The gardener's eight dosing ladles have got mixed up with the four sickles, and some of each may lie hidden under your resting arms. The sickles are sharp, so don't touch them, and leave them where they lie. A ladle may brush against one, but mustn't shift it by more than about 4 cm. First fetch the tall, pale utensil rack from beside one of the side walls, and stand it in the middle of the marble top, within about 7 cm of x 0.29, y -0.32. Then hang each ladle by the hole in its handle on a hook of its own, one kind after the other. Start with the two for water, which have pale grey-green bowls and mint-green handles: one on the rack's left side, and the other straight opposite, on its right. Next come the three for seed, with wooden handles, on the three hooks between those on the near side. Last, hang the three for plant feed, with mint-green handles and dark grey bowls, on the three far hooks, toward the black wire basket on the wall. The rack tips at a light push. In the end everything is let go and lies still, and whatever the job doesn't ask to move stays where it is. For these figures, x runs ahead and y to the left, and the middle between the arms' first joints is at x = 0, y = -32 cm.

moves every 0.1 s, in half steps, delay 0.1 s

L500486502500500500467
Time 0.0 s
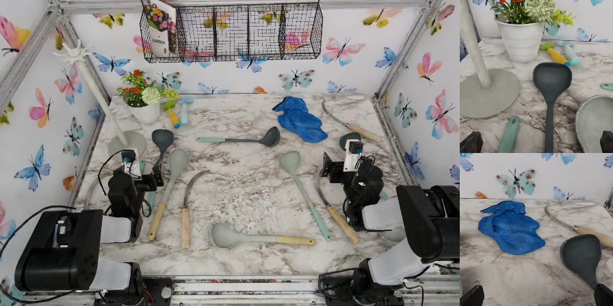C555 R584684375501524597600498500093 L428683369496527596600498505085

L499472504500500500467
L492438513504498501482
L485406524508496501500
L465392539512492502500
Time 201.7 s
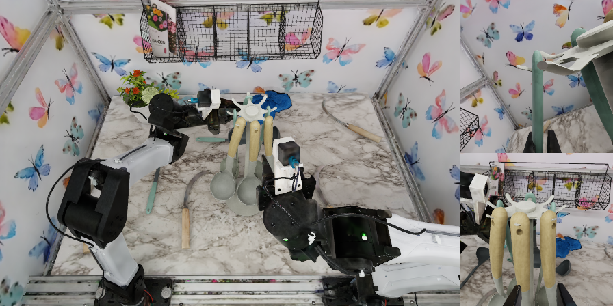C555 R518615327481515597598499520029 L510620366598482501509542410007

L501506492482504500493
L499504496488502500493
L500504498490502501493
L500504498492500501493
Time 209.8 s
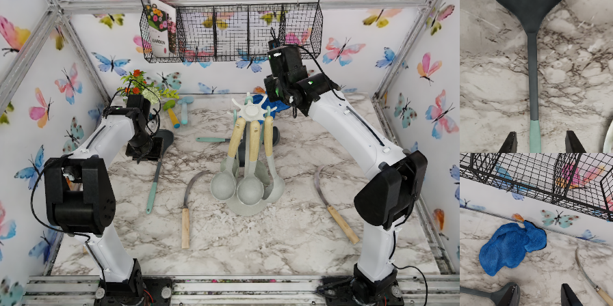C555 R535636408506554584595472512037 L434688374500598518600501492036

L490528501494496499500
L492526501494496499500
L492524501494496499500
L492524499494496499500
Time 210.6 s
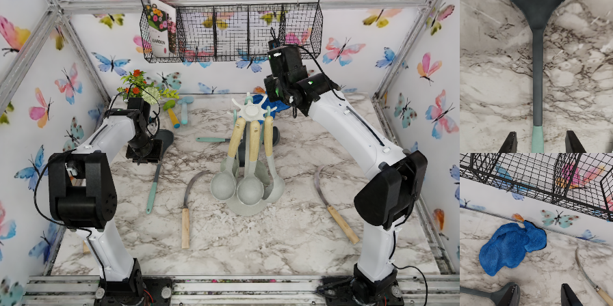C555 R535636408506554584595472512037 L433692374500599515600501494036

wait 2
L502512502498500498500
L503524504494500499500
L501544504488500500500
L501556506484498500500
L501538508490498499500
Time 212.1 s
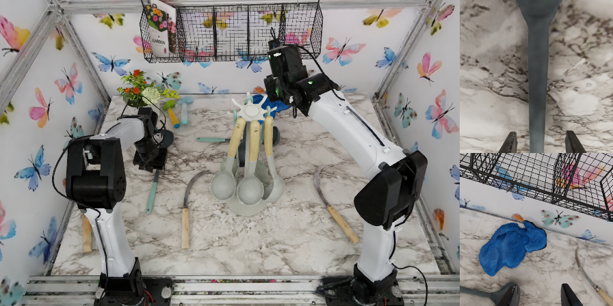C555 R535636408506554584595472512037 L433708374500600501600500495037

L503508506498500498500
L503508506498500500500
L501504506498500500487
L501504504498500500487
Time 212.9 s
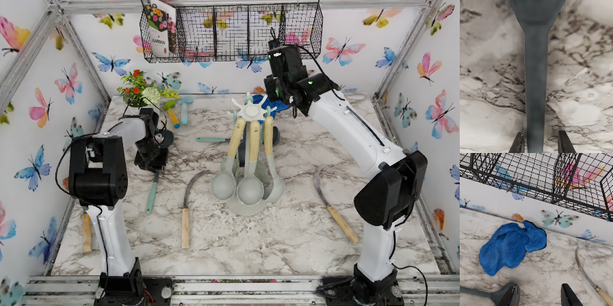C555 R535636408506554584595472512037 L433709375500600500600500496024

L500504500498502500475
L500504500500502500475
L498504500498500500488
L498504500500500500488
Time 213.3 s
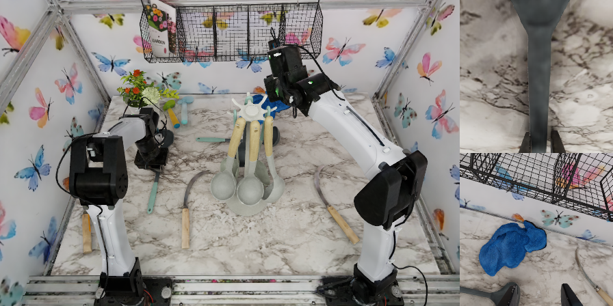C555 R535636408506554584595472512037 L433709375500600500600500495013

L500504500500500500488
hold
L498504498
L499504496
L499504496
L499504496
L499504496
L499504496
L499504496
L500494498
L500484500
L500466502500502502490
L499448506
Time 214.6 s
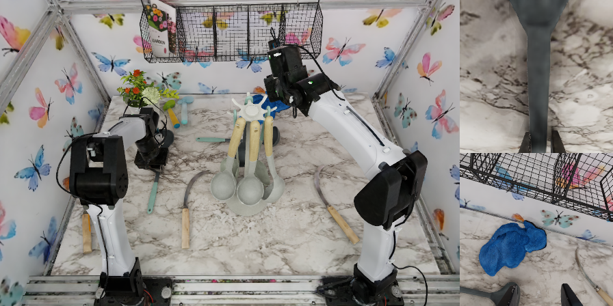C555 R535636408506554584595472512037 L433709375500600499600500495013

L499418510509506505490
L502392514513512508490
L504380516524520515490
L507366521535528518490
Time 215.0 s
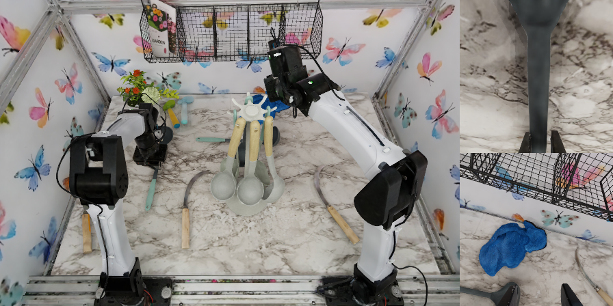C555 R535636408506554584595472512037 L432701377496600503600504491013

L510370527543534520490
L512388529543538522490
L508412527544536524490
L508424531544536526490
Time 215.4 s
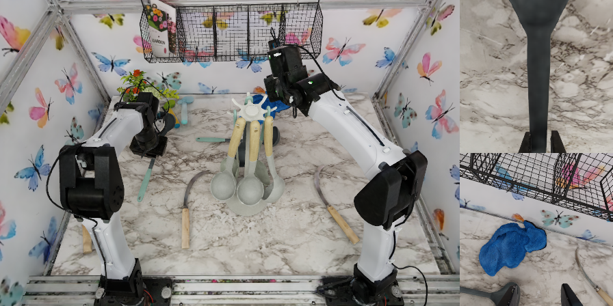C555 R535636408506554584595472512037 L433691379488597519596516476013

L509420535548536526490
L510406543552538527490
L510396545556538527490
L510390547556536525490
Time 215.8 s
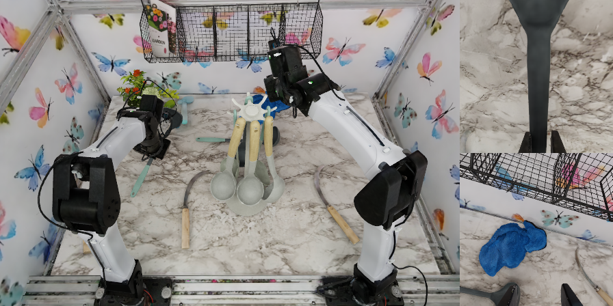C555 R535636408506554584595472512037 L434685382482591537588532464013

L512388545556536525490
L514384546556538525490
L516384544556538527490
L518380544556538527490
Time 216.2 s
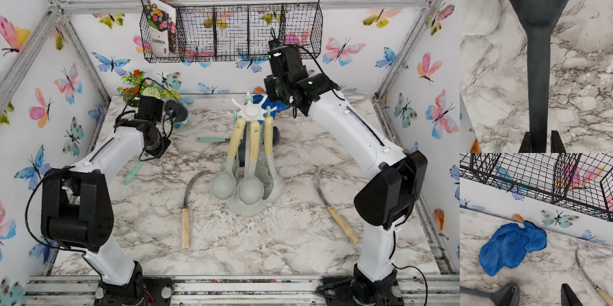C555 R535636408506554584595472512037 L435679385480582554577547457013

L522378545558538524490
L525376547558538524490
L527376549560538524490
L529376551562538524490
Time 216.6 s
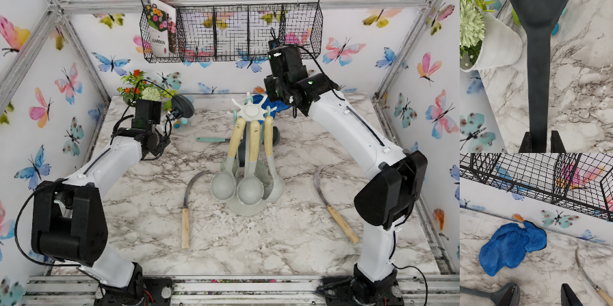C555 R535636408506554584595472512037 L437671390483567572560565454013

L533376550562538524490
L537374549563538522490
L543368549565538521490
L546366544565540519490
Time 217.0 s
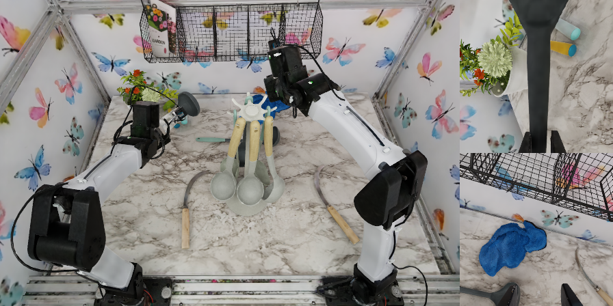C555 R535636408506554584595472512037 L439667395486554583546578457013

L548360540565540521490
L551358535567540521490
L552356527566540523490
L553358521566538523490
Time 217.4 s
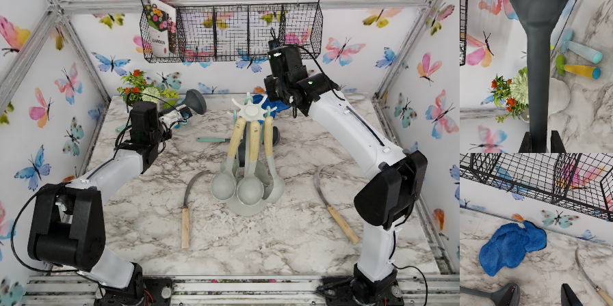C555 R535636408506554584595472512037 L443658401496536593530590467013

L556352513564538526490
L557352506562538528490
L562342498561536530490
L565334489559536532490
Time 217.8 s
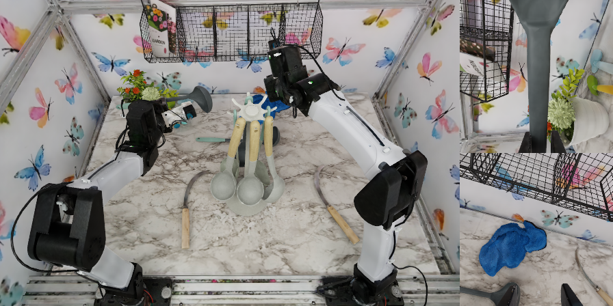C555 R535636408506554584595472512037 L449647403509516598510598483013

L552354485547528522490
L560332482551530521490
L546346482544522514490
L537360479541518507490
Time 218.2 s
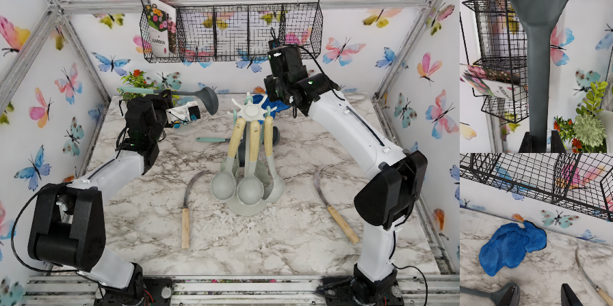C555 R535636408506554584595472512037 L455639404518509598497600492013

L545344474544522510490
L539356473539518507490
L533362473537516505490
L547358473542522509490
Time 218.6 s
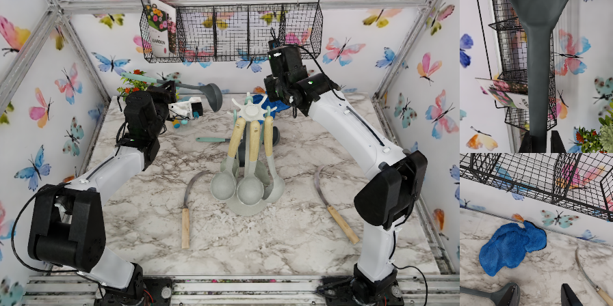C555 R535636408506554584595472512037 L458633404522504597492600498013

L563348475549528516490
L557354476546526512490
L567366485550528513490
L572390494551530515490
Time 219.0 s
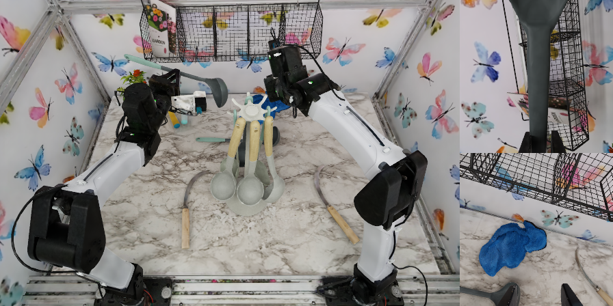C555 R535636408506554584595472512037 L465622405533493594485598513013

L583412505557532519490
L589420504561534518490
L587430498567536517490
L584434493573536516490
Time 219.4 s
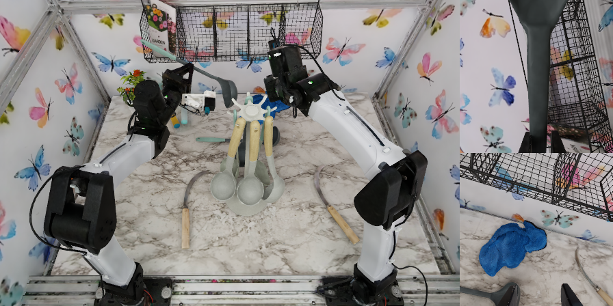C555 R535636408506554584595472512037 L475625411545486588478594527013

L580442483575536514490
L581450475574534512490
L564438465566528507490
L561440459563528506490
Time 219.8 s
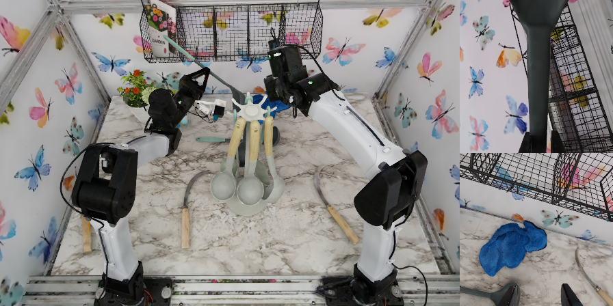C555 R535636408506554584595472512037 L485634415559474576476585547013

L561446455561528506490
L559456458559526504490
L565480457551528507490
L569490456547528506490
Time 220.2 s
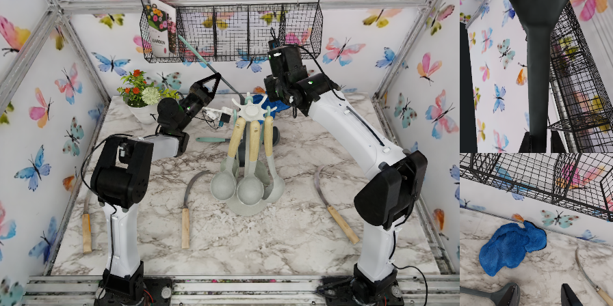C555 R535636408506554584595472512037 L493639414569465564479575563013

L571490456547530506490
L553472459541524503490
L555476458537524503490
L559478460533526504490
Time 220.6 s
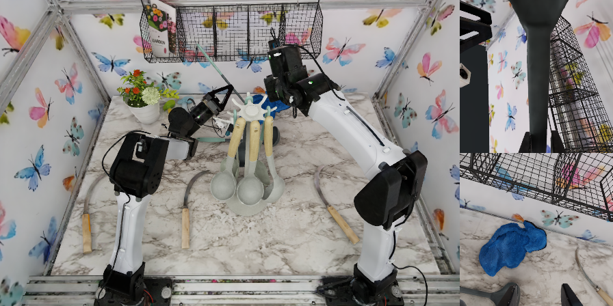C555 R535636408506554584595472512037 L502647412578462550485566574013

L572490462533530504490
L560490466527524502490
L564494465519526504490
L570490466517528504490
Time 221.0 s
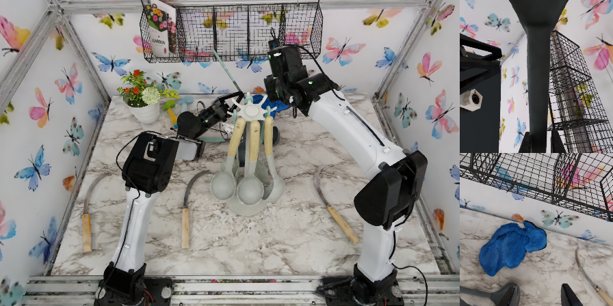C555 R535636408506554584595472512037 L510654410583463540490563577013

L581488469517532504490
L567486471512526502490
L571492472503528506490
L577490475495530507490
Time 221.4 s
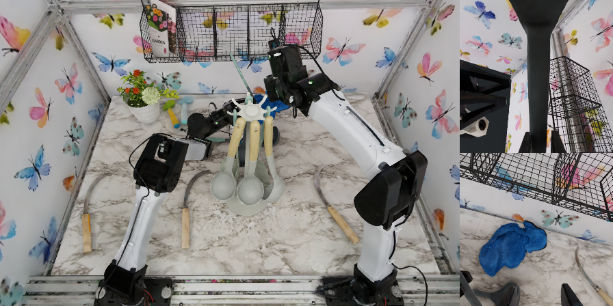C555 R535636408506554584595472512037 L521657407589464527499559581013

L584486479493532507490
L568484479493526505490
L562486480489524506490
L552482483489522506490
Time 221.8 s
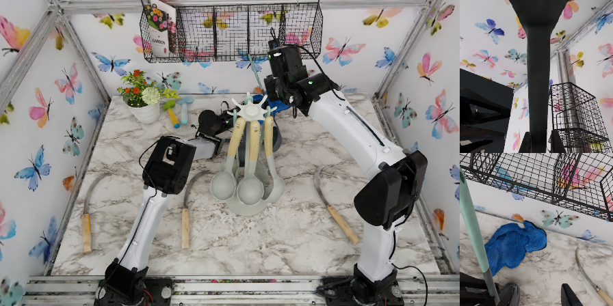C555 R535636408506554584595472512037 L531659405593468518507562578013

L550474485490520503490
L545472486490518503490
L538472483492516503490
L534474483492514503490
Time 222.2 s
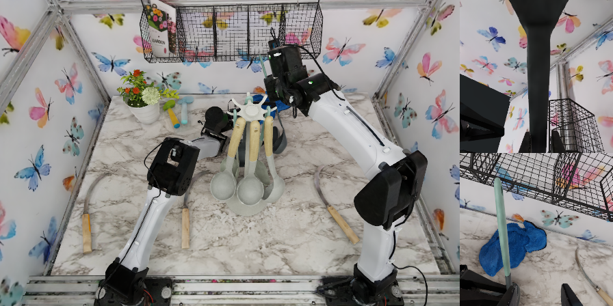C555 R535636408506554584595472512037 L535659405595471514509566575013

L530472484494512501490
L530470486494512501490
L530468484494512501490
L532466484496512501490
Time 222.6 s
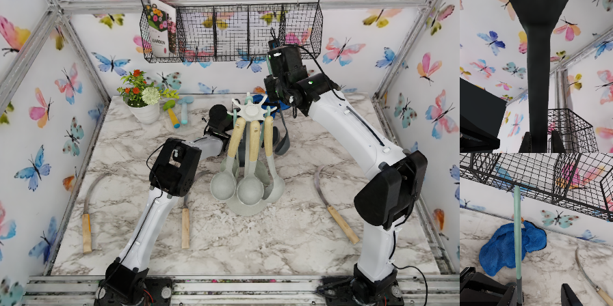C555 R535636408506554584595472512037 L538660404596473511511569572013

L528466482496512501490
L522466485498510498490
L516470486500508498490
L513470488500506498490
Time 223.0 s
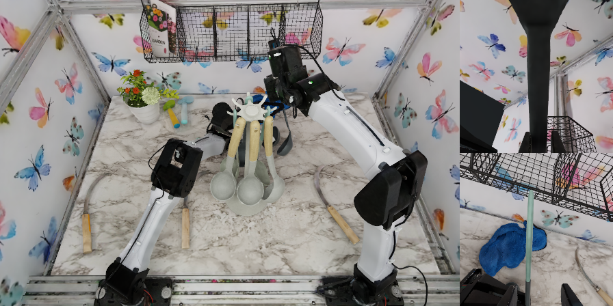C555 R535636408506554584595472512037 L540659404596474510512570570013

L511468488502506498490
L511466488502506498490
L510464486503506495490
L509468489503504495490
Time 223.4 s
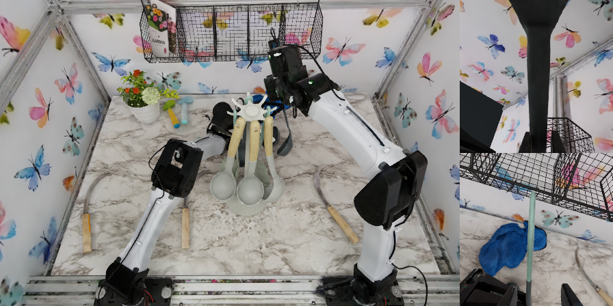C555 R535636408506554584595472512037 L541658403596474509513571570013

L507476489
L503482494
L497484496
L496484499
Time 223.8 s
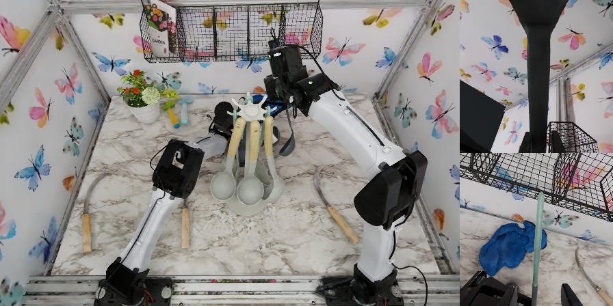C555 R535636408506554584595472512037 L542658402596474508514571569013

L496484499
R499506508498504500500 L496484499
R500512518496506501500 L496484501
R502524532494508503500 L498486500
R504550542490510501500 L498488498
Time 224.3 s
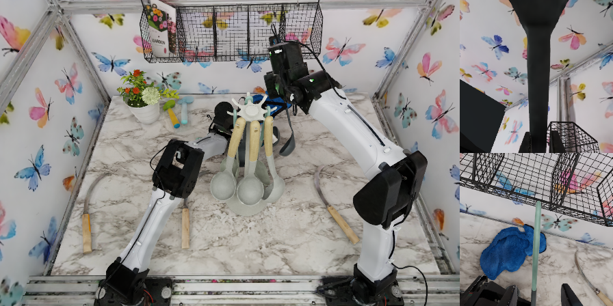C555 R534632410505551586596473510037 L542658402596473507514571569013

R507562533488510500500 L498488498
R504562530488508498500 L498488500
R503552526490508499500 L500490500
R504540528494508501500 L500490500
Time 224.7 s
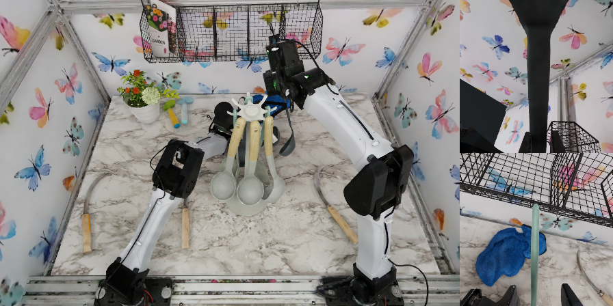C555 R535638415508554584596474508037 L542657402596473507514570570013

R505538522494506501500 L500490500
R507542519492506499500 L500490500
R503538520494506499500 L500492500
R501538520494504499500
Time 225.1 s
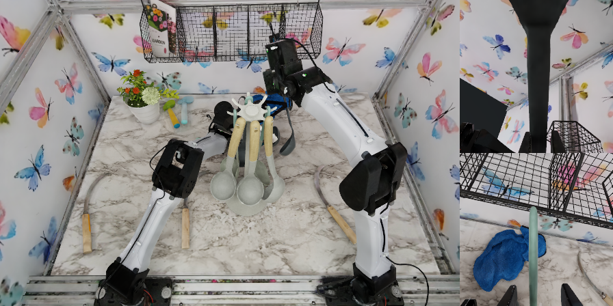C555 R535639418509554584596474506037 L542656402596473507515570570013

R502542516492504499500
R504540516492504499500
R502538518494504499500
R502536514494504499496
